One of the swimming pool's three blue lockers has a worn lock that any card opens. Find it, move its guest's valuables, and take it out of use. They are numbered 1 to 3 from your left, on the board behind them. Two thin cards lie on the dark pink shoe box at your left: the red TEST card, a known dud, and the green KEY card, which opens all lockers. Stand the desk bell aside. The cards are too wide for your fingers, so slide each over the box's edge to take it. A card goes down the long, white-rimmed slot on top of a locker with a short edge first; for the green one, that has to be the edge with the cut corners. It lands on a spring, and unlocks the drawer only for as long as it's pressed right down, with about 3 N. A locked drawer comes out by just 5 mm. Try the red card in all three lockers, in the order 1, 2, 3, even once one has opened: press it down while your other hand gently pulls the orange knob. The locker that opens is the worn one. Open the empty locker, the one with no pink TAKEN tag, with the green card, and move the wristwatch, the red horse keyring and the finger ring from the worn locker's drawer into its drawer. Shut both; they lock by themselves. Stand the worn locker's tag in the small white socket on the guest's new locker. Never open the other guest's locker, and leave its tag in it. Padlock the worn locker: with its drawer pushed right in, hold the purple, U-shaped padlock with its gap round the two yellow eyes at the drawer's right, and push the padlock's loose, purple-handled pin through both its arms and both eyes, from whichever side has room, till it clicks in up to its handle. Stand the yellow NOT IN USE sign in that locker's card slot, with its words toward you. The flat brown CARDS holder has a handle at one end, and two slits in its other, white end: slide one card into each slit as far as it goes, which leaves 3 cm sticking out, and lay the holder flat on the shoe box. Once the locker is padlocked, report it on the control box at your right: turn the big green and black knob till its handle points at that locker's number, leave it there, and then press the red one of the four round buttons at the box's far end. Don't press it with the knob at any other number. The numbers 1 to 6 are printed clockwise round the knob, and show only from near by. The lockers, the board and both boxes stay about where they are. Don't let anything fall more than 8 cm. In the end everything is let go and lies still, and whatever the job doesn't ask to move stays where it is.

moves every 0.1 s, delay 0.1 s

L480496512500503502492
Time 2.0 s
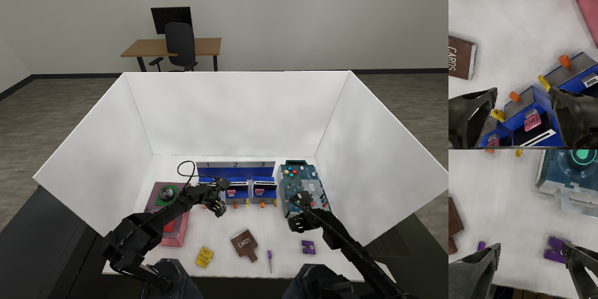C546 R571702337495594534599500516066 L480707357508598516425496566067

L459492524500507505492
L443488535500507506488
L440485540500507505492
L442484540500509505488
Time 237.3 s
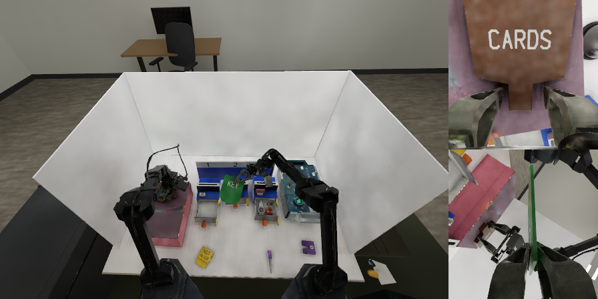C546 R503679375417529452502416446003 L422719385500600502528498596052

L501501498500500500464
L501501498500500500478
L501501499500500500488
L501500499500500500487
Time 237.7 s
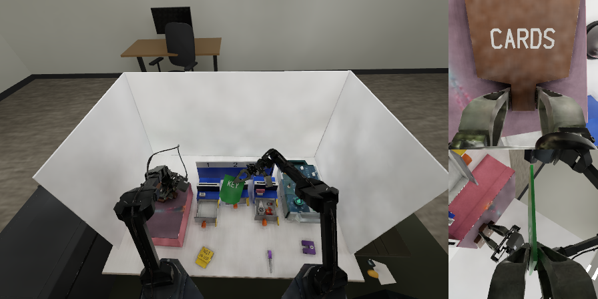C546 R503679375417529452502416446003 L422719384500600502528498596030

L500500500500500500487
L500494500
L501489499
L507475490503504506490
L513461483507508513490
L526467470506514516490
L534482459503517515490
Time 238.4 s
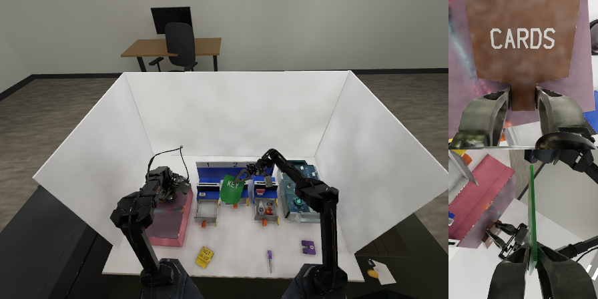C546 R503679375417529452502416446003 L426712377489599505534499594030

L536492453502521514490
L534495452503523514490
L533495455504525512490
L532497457505526511490
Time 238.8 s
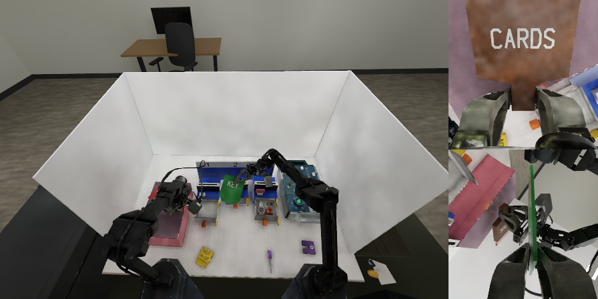C546 R503679375417529452502416446003 L437711360477597510554504584030

L528497461506526509490
L526498464507526508490
L525499468508527506490
L524500470508527505490
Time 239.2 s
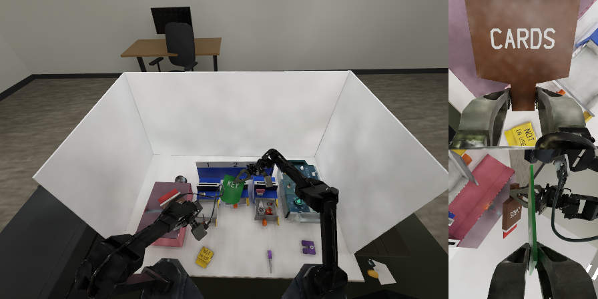C546 R503679375417529452502416446003 L446710345473593525577505563030

L524501474507528504490
L524502477507528503490
L525505479506528503490
L527507480505528504490
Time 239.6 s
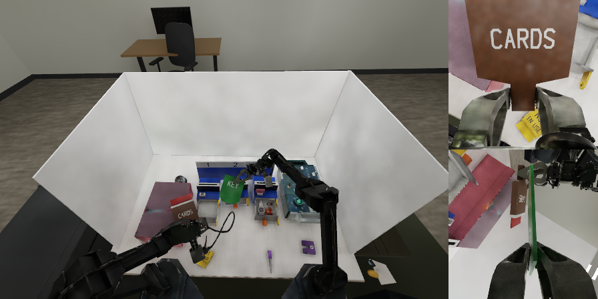C546 R503679375417529452502416446003 L455711334483589543595503531030

L528509481503527506490
L529510482503528507490
L530512483502527509490
L532514484502527510490
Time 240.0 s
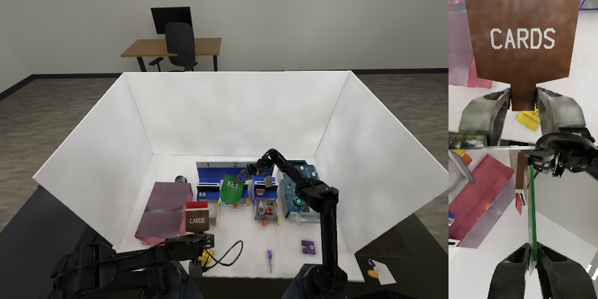C546 R503679375417529452502416446003 L464714327493586550600509499030

L534516483503527511490
L537516482504527510490
R497504493 L527509489503518506490
R494509487 L516503496502509503490
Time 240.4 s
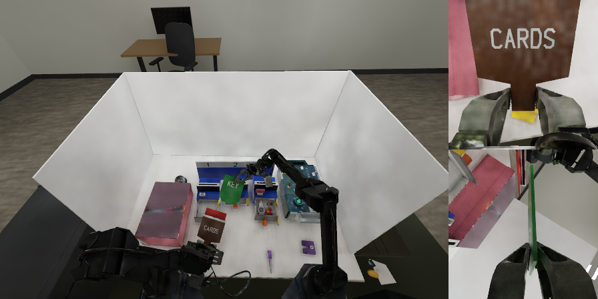C546 R503680375417529452502416446003 L474720321499584554593520470030

R492510483 L508499501
R489507480 L506499502
R491500485 L506498502
R495495492 L506498502
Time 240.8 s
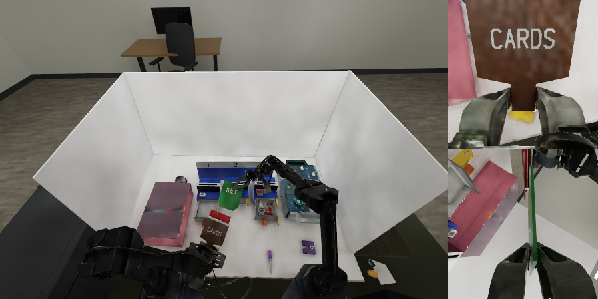C546 R501686371417529452501415447003 L474720321499584554593521469030

R498492497 L505498501
R498492498 L503499500
R498491498
R498494498
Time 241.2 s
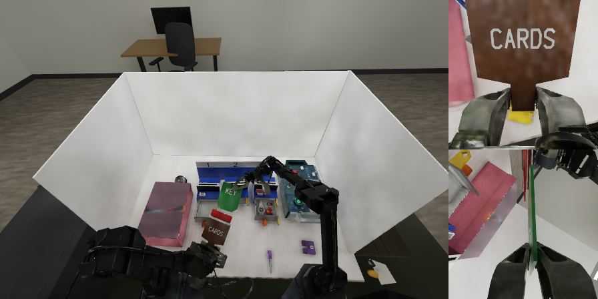C546 R500685370417529452501416446003 L476720321500584555592521468030

R499497499
R499498499
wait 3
R499501500
R499502500
R497504495
R495507491
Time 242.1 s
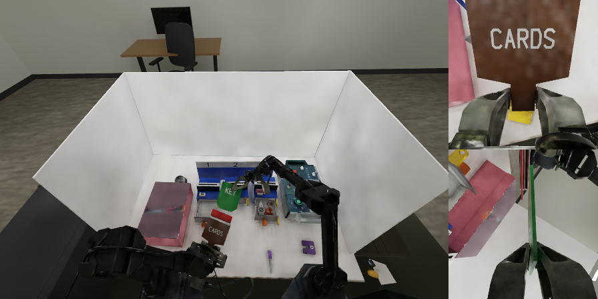C546 R500685369417529452502416446003 L476720321500584555592521468030

R496506492
R496506494
R497508496
R498508497
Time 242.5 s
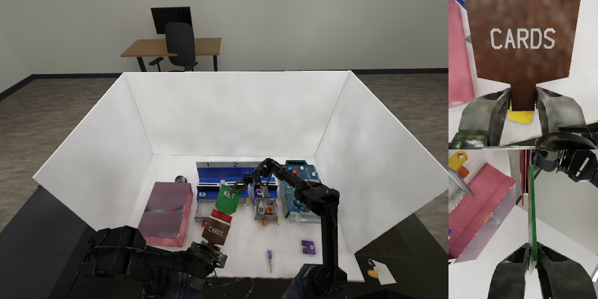C546 R498686367417529452502416446003 L476720321500584555592521468030

R498506496
R498506495
R498505495
R498503496
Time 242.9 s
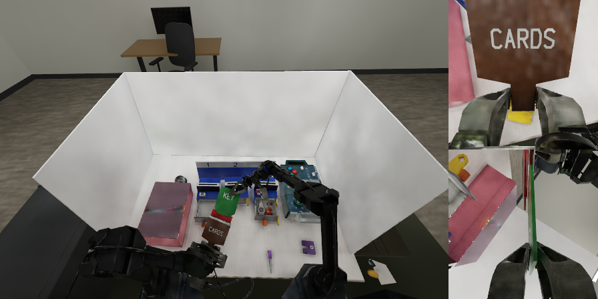C546 R497689365417529452502416446003 L476720321500584555592521468030

R499502497
R498502497
R499502497
R499503497
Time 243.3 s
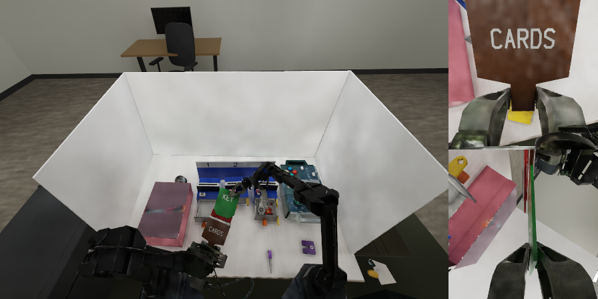C546 R497689364417529452502416446003 L476720321500584555592521468030

R500501499
R499501499
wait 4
R500500498
R499501497
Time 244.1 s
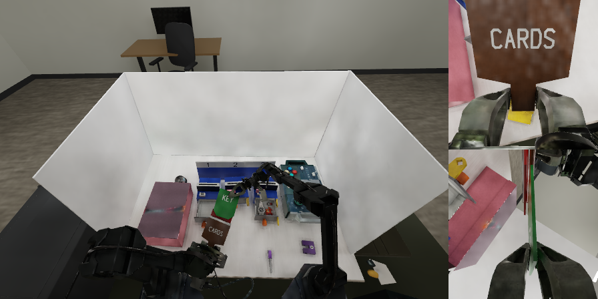C546 R496690363417529452502416446003 L476720321500584555592521468030

R499501496
R499502496
R498502496
R498502496
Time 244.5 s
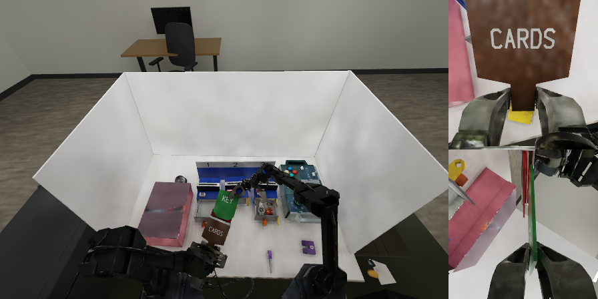C546 R496690362417529452502416446003 L476720321500584555592521468030

R498502496
R498503496
R498503496
R498502496
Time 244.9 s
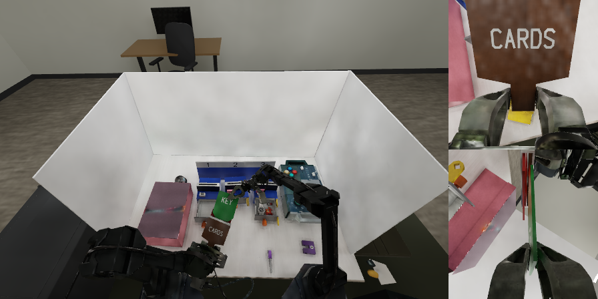C546 R495691361417529452502416446003 L476720321500584555592521468030

R497502496
R497502496
R497502496
R497503495
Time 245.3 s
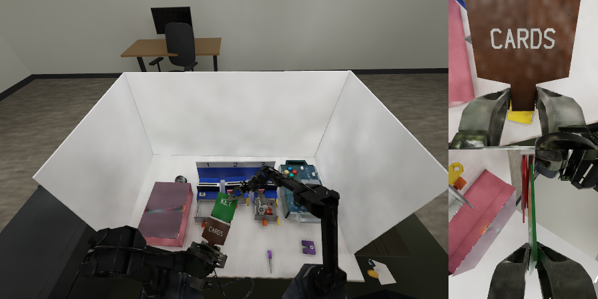C546 R494691359417529452502416446003 L476720321500584555592521468030

R498502497
R499501497
R499500499
R499501499
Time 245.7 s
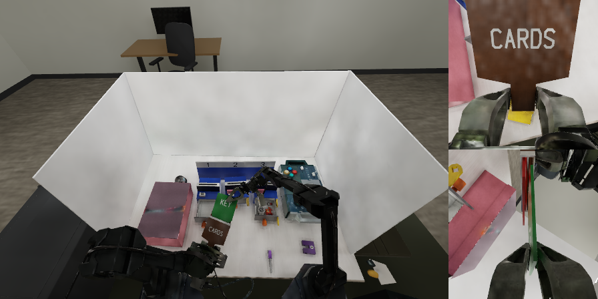C546 R494692359417529452502416446003 L476720321500584555592521468030

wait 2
R497503498498499499498
R494506495496498499498
R492507493497498500498
R491509491
R491510489497501501498
R492511487497503502498
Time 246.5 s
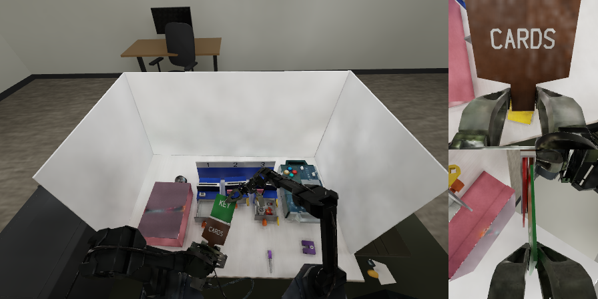C546 R492693358417528452502416446003 L476720321499584555593521469030

R496512484497503502498
R497511483498502502498 L501499502
R499507487499503502498
R500504493500503501498
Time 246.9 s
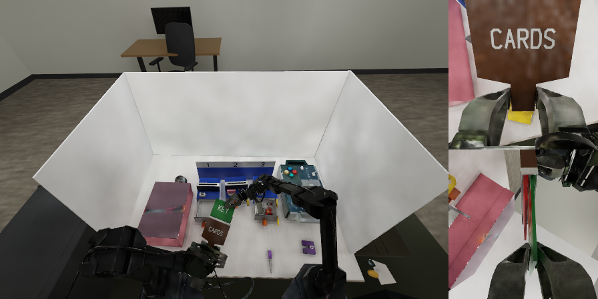C546 R491696353414525455503415448003 L476720321499584555593521469030

R499503493
R499503494
R499504493
R498503494
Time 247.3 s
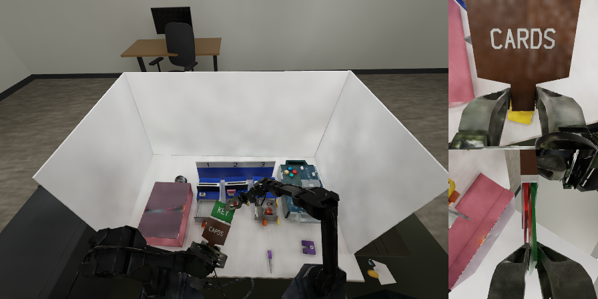C546 R491697351413524456502415448003 L476720321500584555592521468030

R498504493
R497504493
R498503494
R499503495
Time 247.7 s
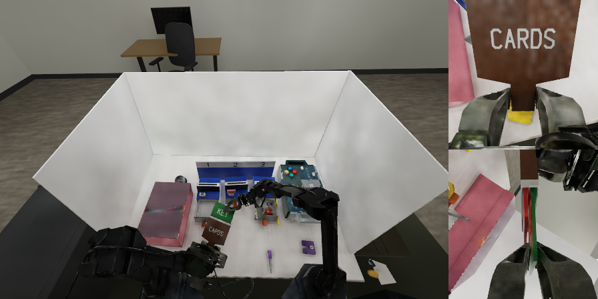C546 R491698350413524457502415448003 L476720321500584555592521468030

R499502496
R499502496
R500502497
R499501496
R499502496
R500501497
R500502497
R499501498
R499501498
R500501498
R500501498
hold
R499501499500499500514
R500500500499500500508
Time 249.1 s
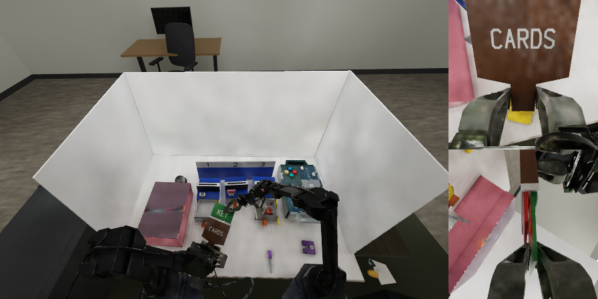C546 R490698349414525456502415448004 L476720321500584555592521468030

hold
R501502502
R501502502
R501502502
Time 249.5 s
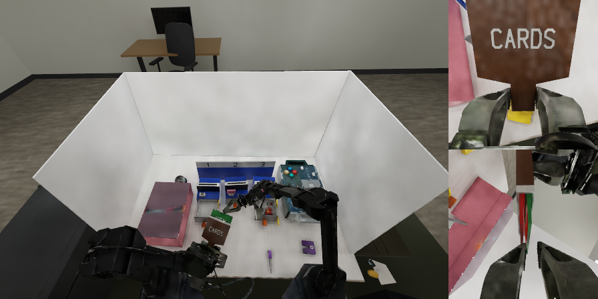C546 R490698349414524455503415448011 L476720321500584554593521468030

R504496509
R508491515
R510486521
R512484527
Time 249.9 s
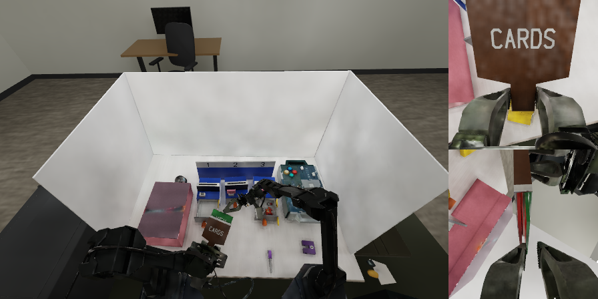C546 R491696350415524454503414450011 L476720321500584555592521468030

R510488523502502501500
R507493516
R504497511
R503497509
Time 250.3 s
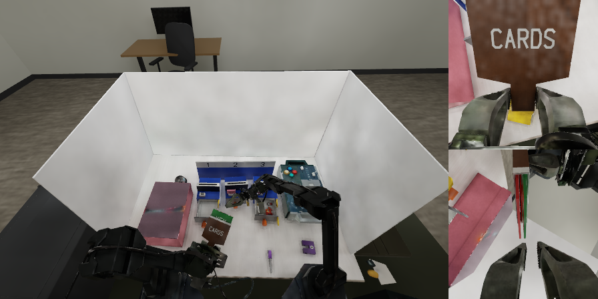C546 R493694353414524454503414449011 L476720321500584555592521468030

R503497510501502501489
R503500508501502500489
R502500506
R501501503
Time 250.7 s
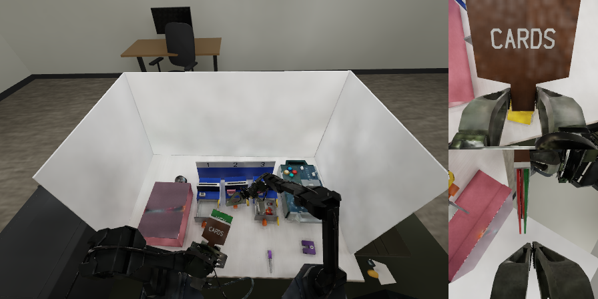C546 R494694355414524455502414448000 L476720321500584555592521468030

R500501502
R500501502
R498503497
R496506492
R494509486
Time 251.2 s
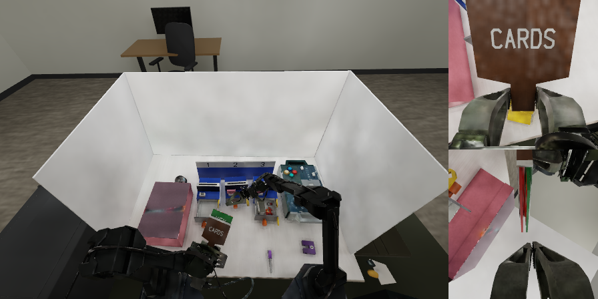C546 R493694356413525457502415447000 L476720321500584555592521468030

R494510483
R494508484
R495505486
R496505488
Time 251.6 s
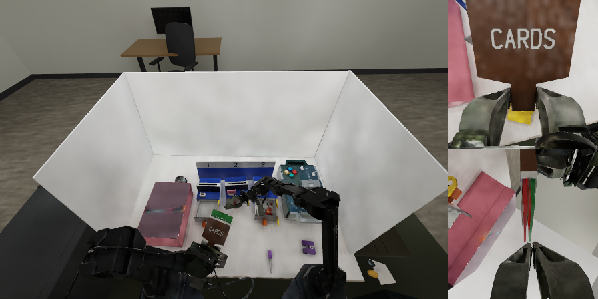C546 R492697352413525457502415448000 L476720321500584555592521468030

R495505488
R496504489
R497504489
R497504488
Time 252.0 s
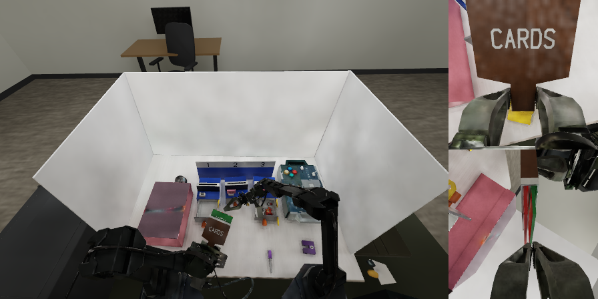C546 R491698351413525457502415447000 L476720321500584555592521468030

R497505488
R496504489
R497502491
R498502492
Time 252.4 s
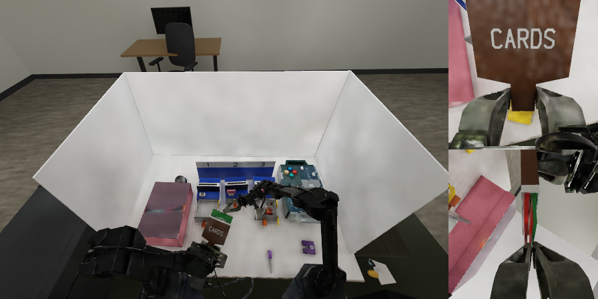C546 R490699349413525457502415448000 L476720321500584555592521468030

R499501492
R499502492
R499501493
R498501493
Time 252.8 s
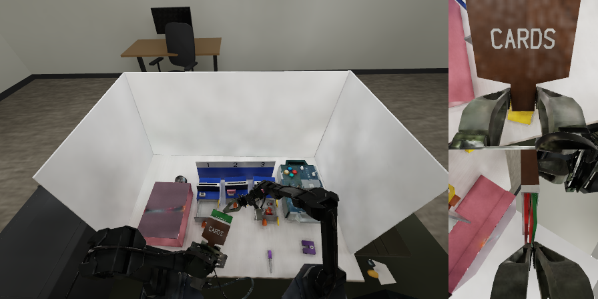C546 R490699349413524458502415448000 L476720321500584555592521468030

R498500494
R499500494
R499500495
R498500495
R498500496
R499500496
R498500496
R499500497
R499501497
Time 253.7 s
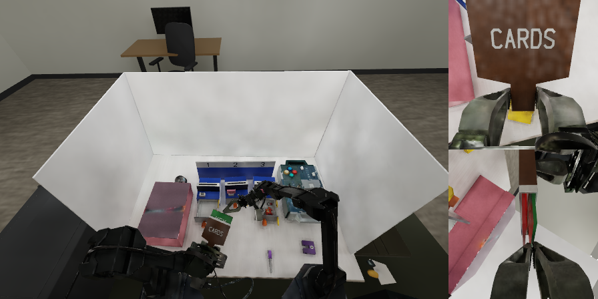C546 R490699349413524458502415448000 L476720321500584554592521468030

R499501497
R499501497
R499501497
R499501497
R499501497
R499501497
R499501497
R499501497
R504493509
R509486521
R516487523493510497500 L489489502498491492490
R522491525488524494500 L477480503496483484490
R528495527484532492500 L470477504496478480490
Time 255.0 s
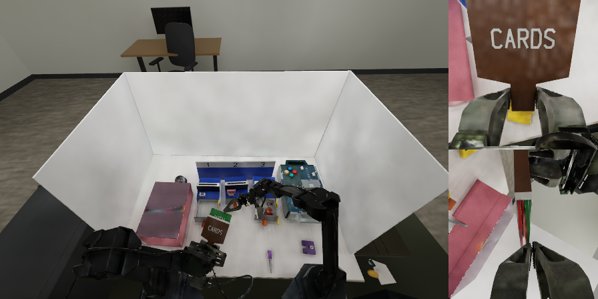C546 R492696350412525460495411454000 L473716322503584553596513475030

R531497526483535491500 L469479504496476480490
R532498526483536492500 L471484506496475483490
R533496527483538493500 L473489507495475487490
R534497528483538494500 L475494510493473492490
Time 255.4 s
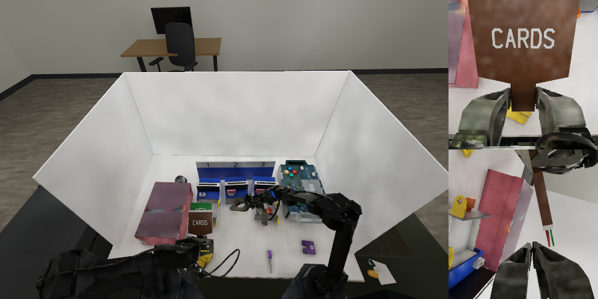C546 R500696352406531487472406480000 L463708326506585552599490506030

R536498529483538494500 L477496512491472495490
R538499528483539496500 L481496516490471497490
R539499528483539497500 L484498519489471498490
R540499527482539498500 L486500521488472497490
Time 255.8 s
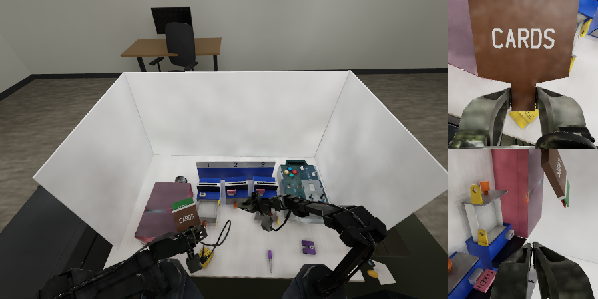C546 R508696356409538517464407512000 L454707331490590542590491542030

R541499527482539500500 L486502522488473497490
R541500526482539502500 L485502524489472495490
R542501525483539503500 L484502525489472494490
R542500524483539504500 L483502528490473491490
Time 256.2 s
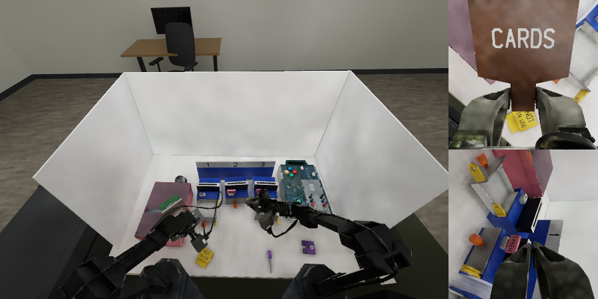C546 R519695361422544544476413544000 L447708340481595523570497571030

R541501522482538506500 L483502530491473490490
R540501521482537507500 L481502533492472488490
R541501520483537508500 L481502534493473486490
R540502519483537509514 L478507534496476486490
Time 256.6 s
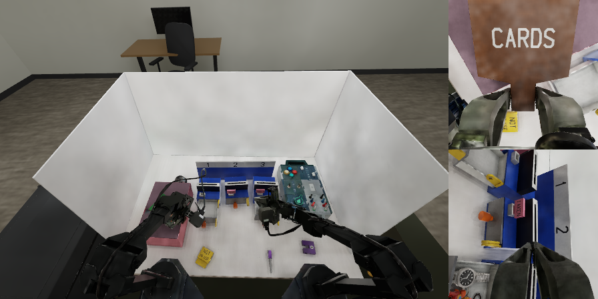C546 R530695364440550562504424565000 L439709350487599506542500591030

R538504518482537511505 L476511534498479486490
R536507517482536511500 L480519525500487490490
R533509516481535511500 L484523518501494494490
R528511515481535512507 L494520511502498497490
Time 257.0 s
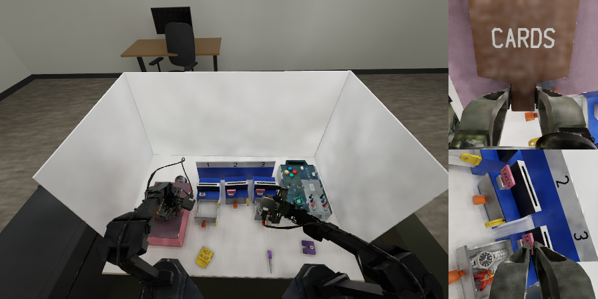C546 R538697366457557570535439571001 L430714358496600500525501597030

R524511517481534511508 L502515508
R520515516480534511510 L505507505
R517521514479534510507 L506503503
R514524513479533509511 L506501501
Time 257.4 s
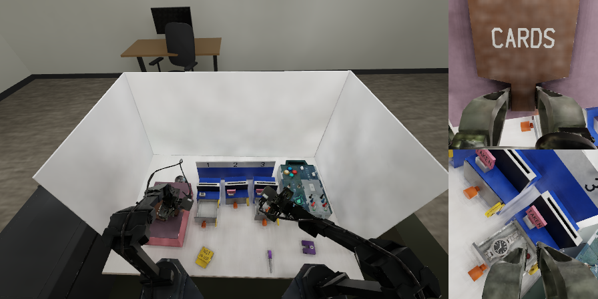C546 R544703368476571566571466562012 L429719360497600501524499597030

R511525513478533507508 L506501501
R510525513479533507511 L506500501501500498521
R509526511479534507508 L506500500501500499521
R509526511479534506511 L505500500500500499515
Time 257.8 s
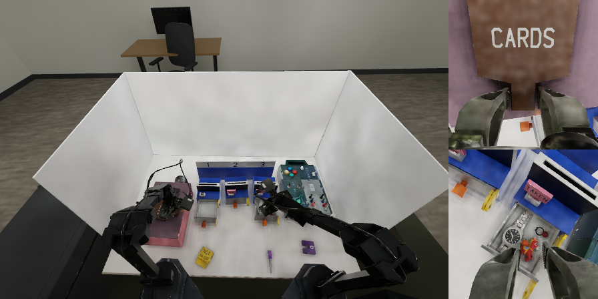C546 R545712369491585552591487539026 L429719360497600502524499597047

R508526511480534505508 L504500500
R508525511480535505511 L503500500
R508525511481535504507
R509516511488524503500 L501492499
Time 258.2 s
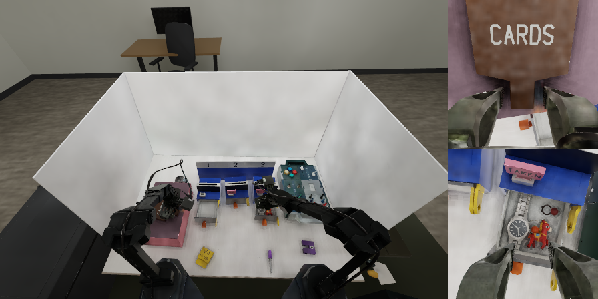C546 R545721369501595531600498504039 L430719360498600502524499597050

R510507511494514502500 L500483499
R511501512498508501500 L499476501
R511500512500506501500 L499474504
R511500512500506501500 L494477498502487500500
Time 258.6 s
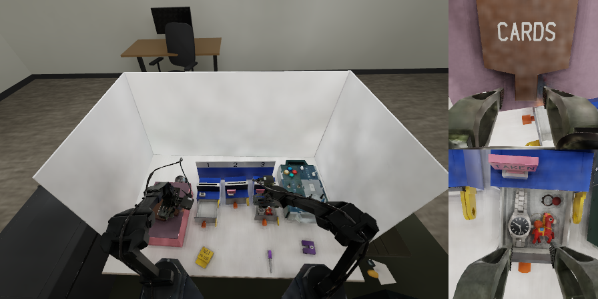C546 R544722369502597526600499498039 L430714359498600500524500597050

R511500512500506501500 L489482491502475499500
R509501509500504500500 L484485486502468499500
R505500505 L482487482502466498500
R501500503 L483488480502465498500
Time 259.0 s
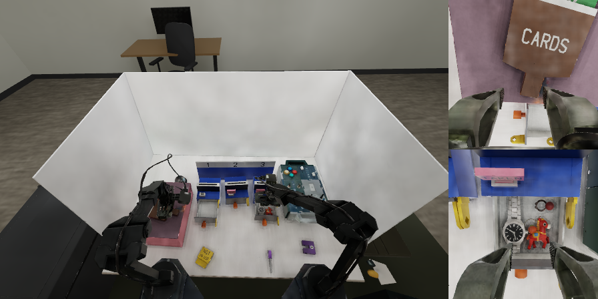C546 R547723371503597526600499493039 L426708355499600502490498599050

L483489480501465498500
L484490481501465498500
L484490481501465499500
L485490482502466499500
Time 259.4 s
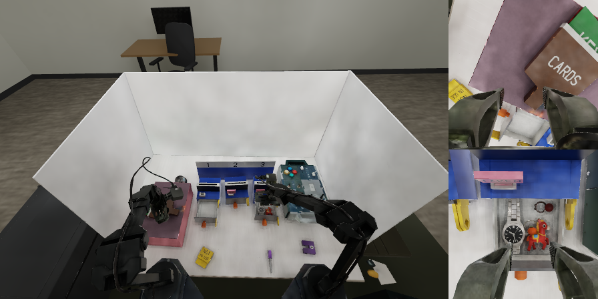C546 R547723371503597526600499493039 L422705349500600503453498588050

L484490482502466499500
L484490481502465498500
L484491482502465498500
L484491482502466498500
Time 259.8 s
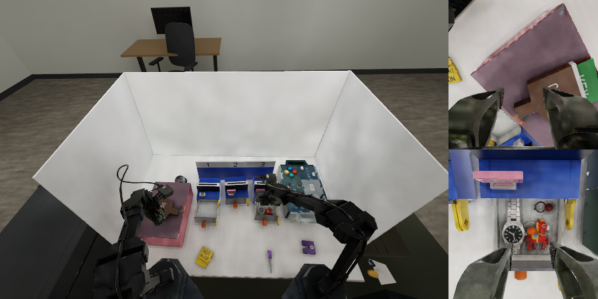C546 R547723371503597526600499493039 L416701342500600505417497555050

L484491483502466498500
L485491483503466498500
L485491482503465498500
L485491482503465498500
